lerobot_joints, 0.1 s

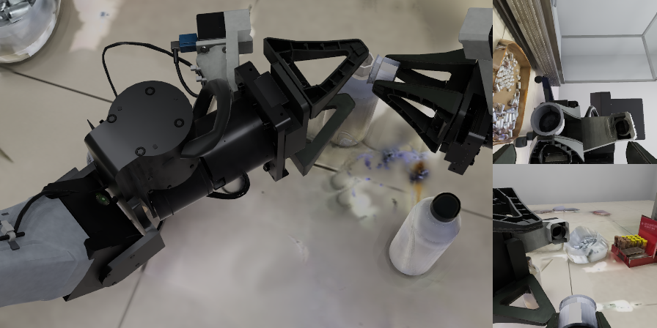R joints 7 78 32 45 -59 0, 319 -126 237, 41 91 -2, 91 -41 -3, 26. L joints -49 94 49 47 10 -90, 301 -83 259, 51 -86 2, -1 2 100, 81. Camera -4 -2 751, 42 1 -91, 1 -100 0
{"right_j1.pos": 7.1, "right_j2.pos": 78.3, "right_j3.pos": 31.5, "right_j4.pos": 44.8, "right_j5.pos": -58.9, "right_j6.pos": -0.4, "right_grip.pos": 28, "left_j1.pos": -49.3, "left_j2.pos": 94.2, "left_j3.pos": 48.7, "left_j4.pos": 47.0, "left_j5.pos": 9.8, "left_j6.pos": -90.3, "left_grip.pos": 88}

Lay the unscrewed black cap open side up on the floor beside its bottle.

{"right_j1.pos": 7.1, "right_j2.pos": 78.3, "right_j3.pos": 31.5, "right_j4.pos": 44.8, "right_j5.pos": -58.9, "right_j6.pos": -0.4, "right_grip.pos": 0, "left_j1.pos": -49.4, "left_j2.pos": 99.1, "left_j3.pos": 52.3, "left_j4.pos": 45.7, "left_j5.pos": 9.7, "left_j6.pos": -90.1, "left_grip.pos": 83}
